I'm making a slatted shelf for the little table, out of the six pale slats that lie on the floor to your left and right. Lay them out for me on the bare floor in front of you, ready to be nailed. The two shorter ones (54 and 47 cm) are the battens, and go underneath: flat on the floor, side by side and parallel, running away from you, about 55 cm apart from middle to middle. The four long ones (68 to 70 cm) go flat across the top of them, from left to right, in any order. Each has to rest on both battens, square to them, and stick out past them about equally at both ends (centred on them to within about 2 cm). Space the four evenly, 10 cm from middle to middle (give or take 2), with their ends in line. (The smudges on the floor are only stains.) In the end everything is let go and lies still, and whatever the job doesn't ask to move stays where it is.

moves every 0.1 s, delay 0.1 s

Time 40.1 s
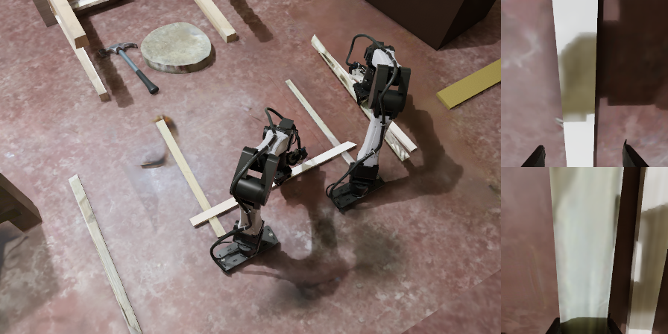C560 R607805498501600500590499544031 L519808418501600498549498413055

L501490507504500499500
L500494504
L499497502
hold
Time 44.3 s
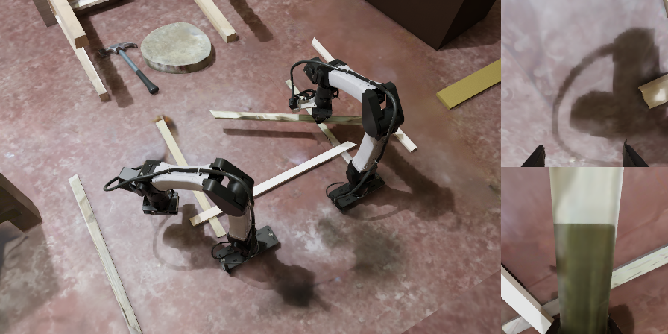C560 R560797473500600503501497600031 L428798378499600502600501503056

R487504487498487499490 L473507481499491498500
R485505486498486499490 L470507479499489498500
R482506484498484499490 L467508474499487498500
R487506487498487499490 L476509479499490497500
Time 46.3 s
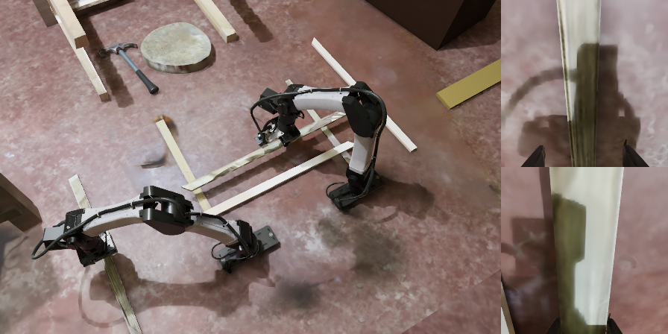C560 R526807452498600502449497586031 L383809344497600500587503550056

R497527494497503497490 L504519496500499496500
R500529495497502497490 L505517497500499496500
R504528493497501496490 L505517497500499496500
R505523494497501496490 L505517497500499496500
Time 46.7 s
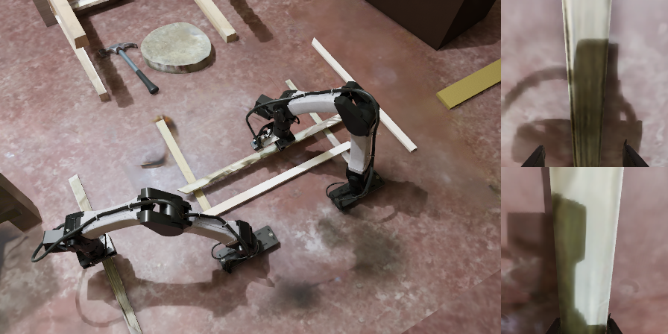C560 R524811452497600503451496587031 L383809344497600500587503550056

R504520495497501496490 L505517497500499496500
R504519495497501496490 L505515497500499496500
R504518495497500496490 L505511497500500497500
R504515495497500496490 L504506499
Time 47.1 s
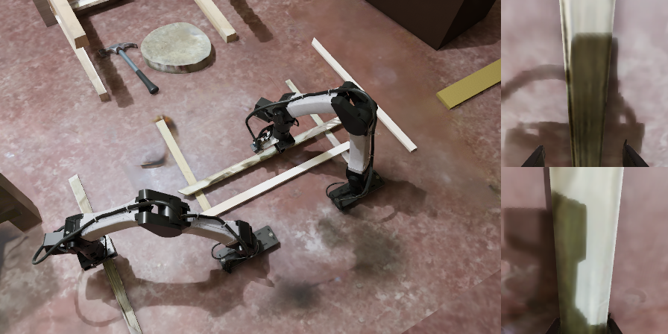C560 R524814452497600503451496587031 L383812343499600500586501550056

R504513496497500497490 L502503500
R504512496497500497490
R504512496497500497490
R504512495497500497490
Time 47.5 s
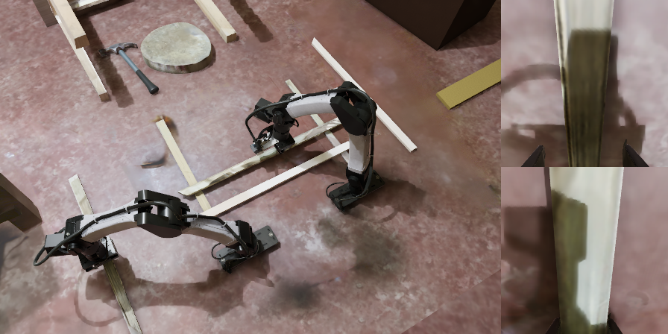C560 R525815452498600502451497587031 L384813343500600500586500550056

R503510496498500498490
R502506497499500499526
R500502498499500500526
R500501498499500500521
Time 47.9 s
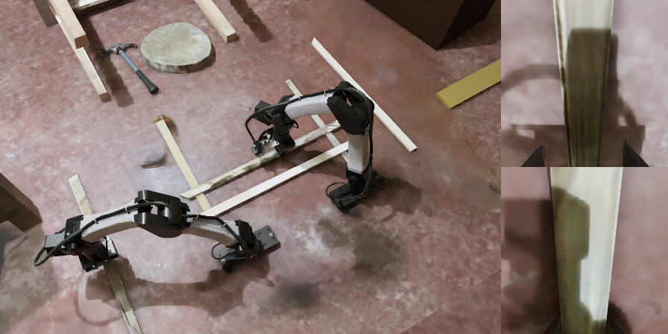C560 R525818451500600501451499587055 L384813343500600500586500550056

R500501498
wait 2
R498499501
R495497503501500501500
R493488504
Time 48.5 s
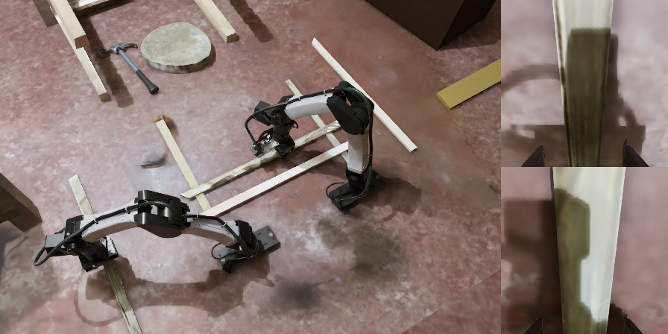C560 R525818451500600500451500587055 L384813343500600500586500550056

R492480505502500503500
R490479507502500504500
R490476507503500504500
R491474506503500504500
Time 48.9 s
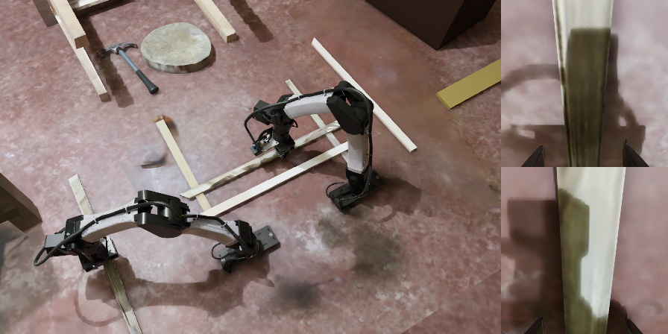C560 R525817451502600499451501587055 L384813343500600500586500550056

R492473506503500504500
R491473506503500505500
R491473506504500506500
R491474506504500506500
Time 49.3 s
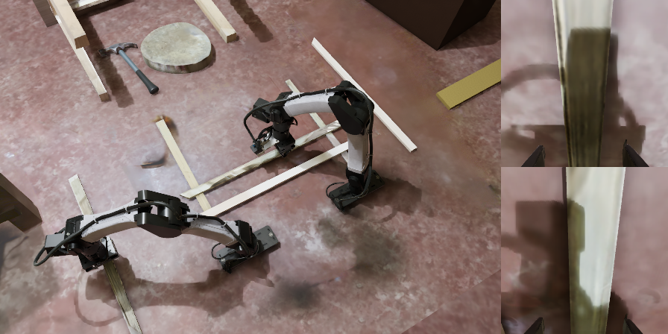C560 R526813450503600499451503587055 L384813343500600500586500550056

R492474506503501505500
R491474506503501505500
R491477506503500505500
R491480506504500506500
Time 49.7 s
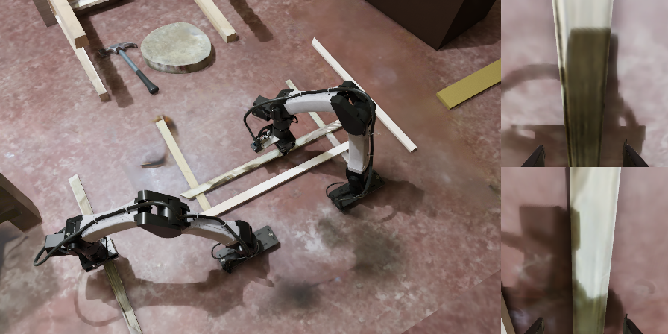C560 R526811450503600498451503587055 L384814343500600500586500550056

R491482506504500506500
R492483506504500505500
R492484505503500505500
R492484506503500505500
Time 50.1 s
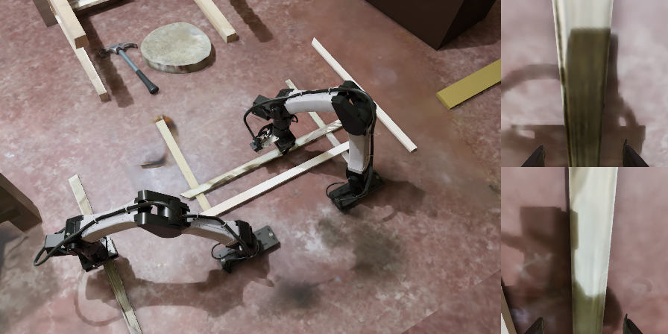C560 R526810450503600499451502587055 L384814343500600500586500550056

R493486505503500504500
R496491503502500503500
R499496501
R501499501
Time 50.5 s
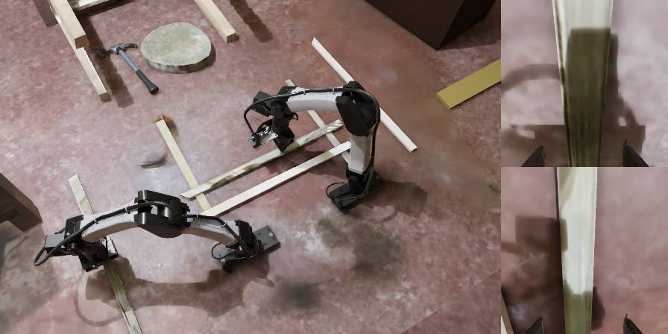C560 R523806452498600501451498587055 L384814343500600500586500550056

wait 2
R512499508500506500500 L500505500
R524497515500512499500 L500510499
R535496520500517499500 L502512499
R543500521499520498500 L502511500
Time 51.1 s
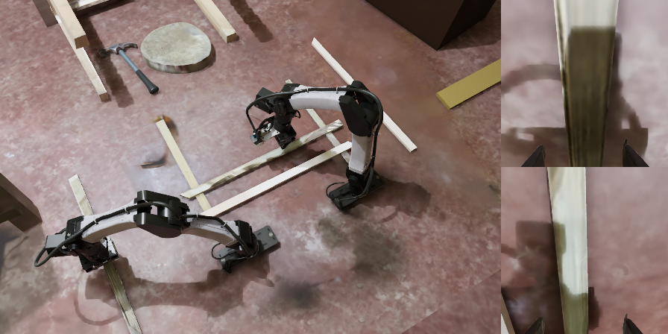C560 R526804455497600503456496590055 L384815343500600500586500550056

R540504516498517497500 L501508500
R540505516498517497500 L500506499
R542504516498518497500 L501505499
R539504514497517497500 L501504500
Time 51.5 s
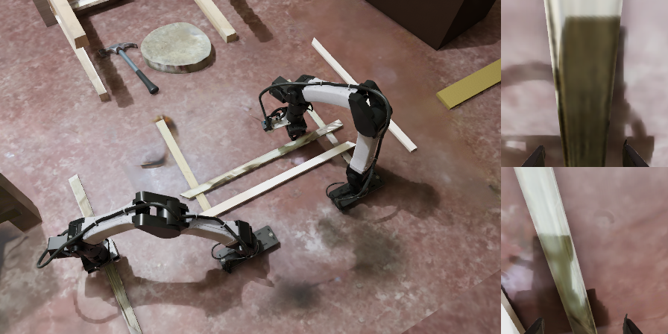C560 R537802462497600504475496597055 L384818343500600500587500550056

R539504515498517498500 L501502500
R541505516498518498500 L500501499
R538505513497517498500
R538505513497517498500
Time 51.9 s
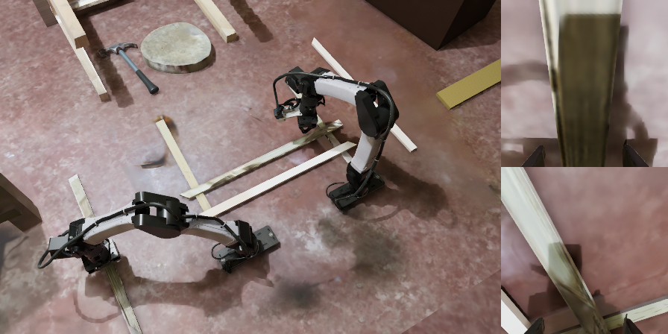C560 R548800469497600504494496600055 L384819343500600500587500550056

R539506514497518498500
R536505513497516498500
R537505514497517498500
R537504516498518499500
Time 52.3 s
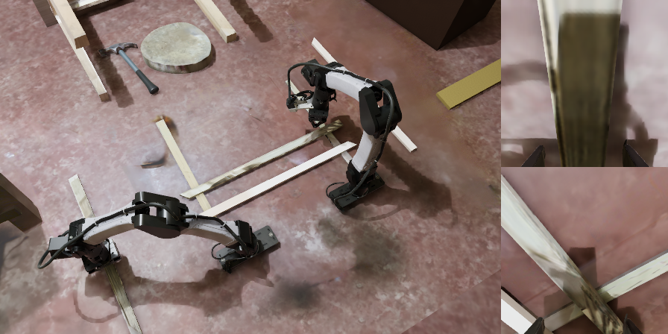C560 R560800475499600503512497599055 L384819343501600500587500550056

R534503517498517499500
R533503519498517499500
R535504521498517499500
R533507519497516499500
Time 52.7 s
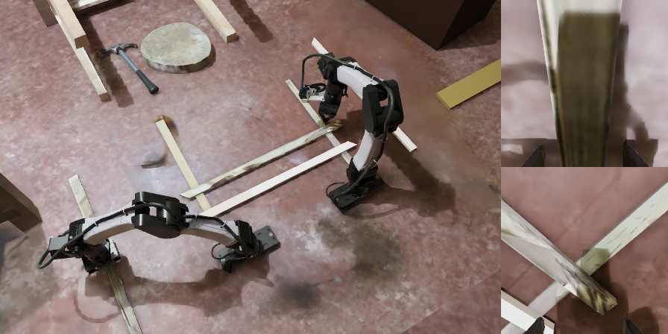C560 R571799481499600504530496595055 L384819343501600500587499550056

R534509518496517499500
R536509520497518499500
R534509518497517499500
R534509518497517499500
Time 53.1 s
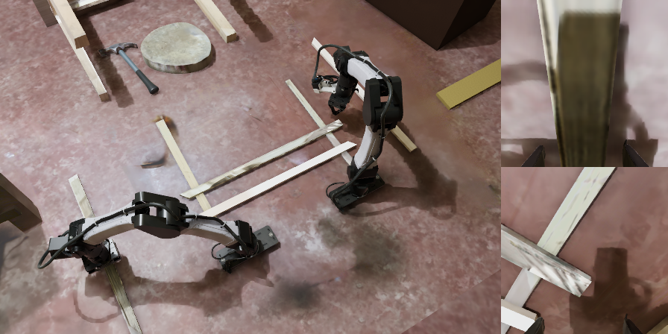C560 R582799488500600504547496588055 L384819343501600500587499550056

R536509519496518499500
R534510518496517500500
R536512518496518500500
R537513519497519500500
